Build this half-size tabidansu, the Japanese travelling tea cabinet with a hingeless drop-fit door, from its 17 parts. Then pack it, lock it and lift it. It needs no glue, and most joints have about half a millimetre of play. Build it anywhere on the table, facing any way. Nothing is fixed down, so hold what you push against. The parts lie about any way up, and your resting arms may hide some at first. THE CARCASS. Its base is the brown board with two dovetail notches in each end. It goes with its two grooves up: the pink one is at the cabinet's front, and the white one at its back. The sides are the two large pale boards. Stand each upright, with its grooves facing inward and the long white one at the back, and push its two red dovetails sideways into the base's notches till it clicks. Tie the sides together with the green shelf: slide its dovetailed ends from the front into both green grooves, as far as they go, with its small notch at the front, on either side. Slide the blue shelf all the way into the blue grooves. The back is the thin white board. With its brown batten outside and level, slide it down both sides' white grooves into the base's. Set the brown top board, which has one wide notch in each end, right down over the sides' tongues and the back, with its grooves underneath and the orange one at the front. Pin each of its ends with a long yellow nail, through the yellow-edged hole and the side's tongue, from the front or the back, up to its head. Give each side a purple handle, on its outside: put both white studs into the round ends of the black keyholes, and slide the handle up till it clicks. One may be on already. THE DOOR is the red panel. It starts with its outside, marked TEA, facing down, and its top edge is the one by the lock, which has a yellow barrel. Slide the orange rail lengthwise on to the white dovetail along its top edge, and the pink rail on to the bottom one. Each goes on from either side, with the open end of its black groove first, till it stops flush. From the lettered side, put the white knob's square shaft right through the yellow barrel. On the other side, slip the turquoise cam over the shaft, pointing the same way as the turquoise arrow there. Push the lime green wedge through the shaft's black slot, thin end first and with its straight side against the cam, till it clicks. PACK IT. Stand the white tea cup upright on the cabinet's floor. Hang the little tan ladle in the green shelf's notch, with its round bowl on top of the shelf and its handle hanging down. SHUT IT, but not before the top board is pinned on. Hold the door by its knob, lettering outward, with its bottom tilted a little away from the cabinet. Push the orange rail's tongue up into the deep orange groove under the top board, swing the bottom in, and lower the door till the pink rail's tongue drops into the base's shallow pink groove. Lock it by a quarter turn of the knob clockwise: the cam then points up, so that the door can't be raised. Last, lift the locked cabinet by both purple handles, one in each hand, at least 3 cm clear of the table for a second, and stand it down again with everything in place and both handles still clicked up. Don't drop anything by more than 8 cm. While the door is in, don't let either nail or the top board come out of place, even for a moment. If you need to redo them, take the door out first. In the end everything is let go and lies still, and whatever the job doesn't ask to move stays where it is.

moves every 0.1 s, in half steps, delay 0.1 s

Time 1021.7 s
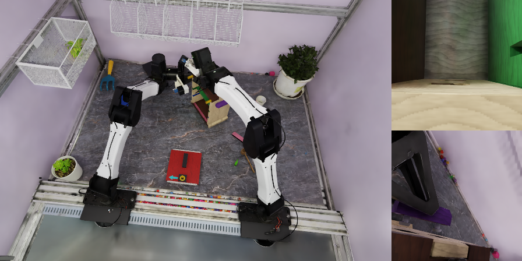C560 R517673420503560580551431551000 L511688430600499501501600500013

L500496500
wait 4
L502502500
L502504500
L502504498
L504504496
L504504496
L505504493
L505502491
L503502490
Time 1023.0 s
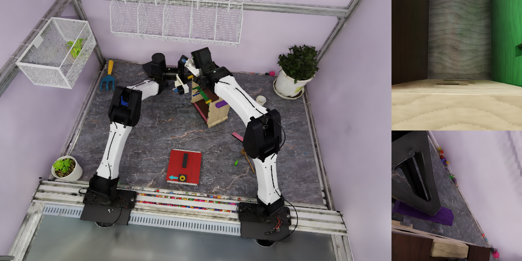C560 R517673420503560580551431551000 L511687430600499501501600501013

L505506489
L505514489
L507520491
L507524491
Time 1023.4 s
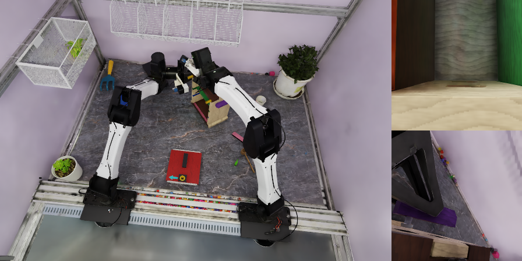C560 R517673420503560580551431551000 L511685429600498501502600502013

L509520493
L509516495
L509514493
L511514493
L509516491
L509518489
L509518487
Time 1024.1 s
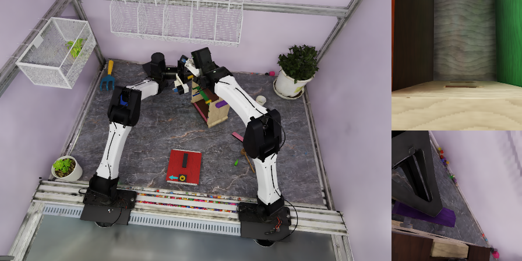C560 R517673420503560580551431551000 L511686429600498501502600502013

L509518487
L511514487
L511510489
L511510489
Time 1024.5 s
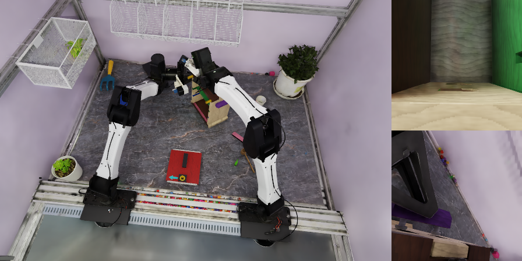C560 R516673420503560580551431551000 L510686428600498501502600501013

L513510490
L513512490
L513514490
L511514491
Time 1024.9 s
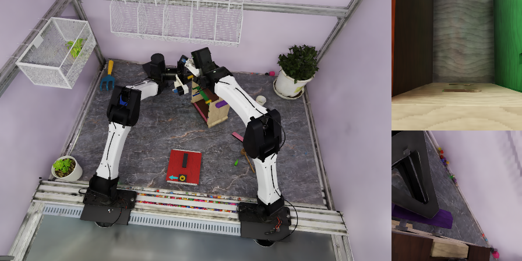C560 R516673420503560580551431551000 L510686428600498502502600501013

L511512491
L509510491
L509506491
L507504491
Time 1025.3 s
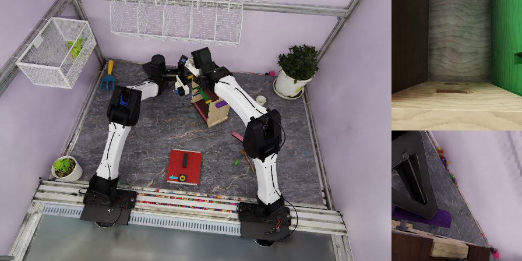C560 R517673420503560580551431551000 L511687429600499504501600500013

L507504491
L507504491
L507504491
L505504491
L505504491
L500500500500500500490
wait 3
L498500504
L497500508
L497502510500502500490
L496502515498504500490
L496504517
L494512519498504500490
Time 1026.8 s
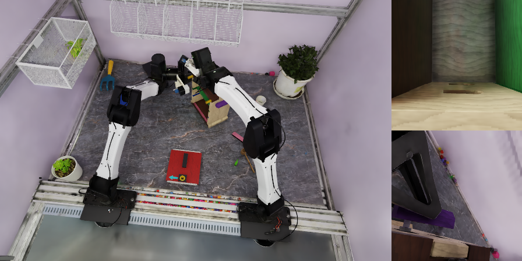C560 R517673420503560580551431551000 L511685429600498503502600502013

L492530517492502503490
L492540515490500503490
L491542513490500503490
L493540511490498503490
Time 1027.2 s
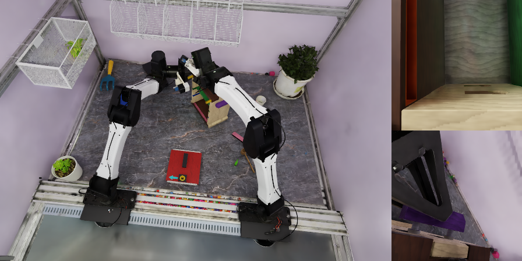C560 R517673420503560580551431551000 L512682429600497501503600504013

L493540511490498503490
L493542509490498503490
L493540509490498503490
L493540509490498503490
L493540509490498503490
L493540509490498503490
L495540509490498503490
L495540509490498503490
L495534509492498503490
L493518507
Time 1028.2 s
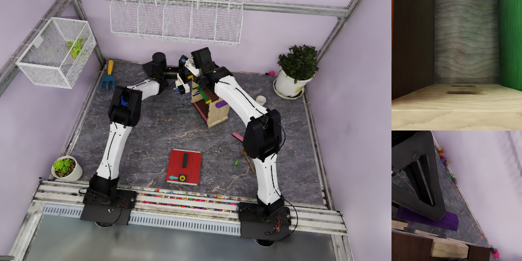C560 R517673420503560580551431551000 L512686429600498500502600501013

L493498507
L493490507
L493492507
L495492507
L495492507
L496492504
L496492504
L498492502
L500492502
L500492502
L500492502
L498492502
L500492500
L500492500
L500492500
L500494500
L500494500
L496492502
L492492505
L492492505
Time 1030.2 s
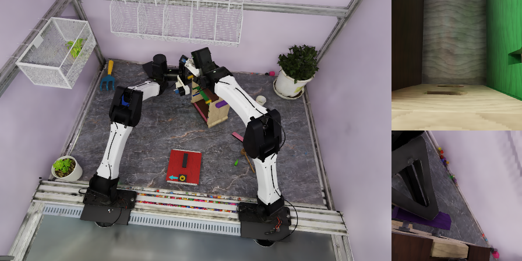C560 R517673420503560580551431551000 L512688429600499500501600500013

L492492505
L493490507
L492488505
L492488505
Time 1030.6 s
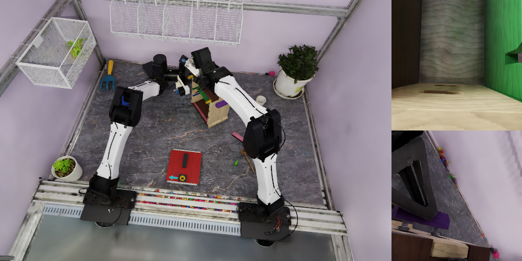C560 R517673420503560580551431551000 L512689429600500500500600498013

L494488505
L494488505
L494488505
L496492502
L500496500
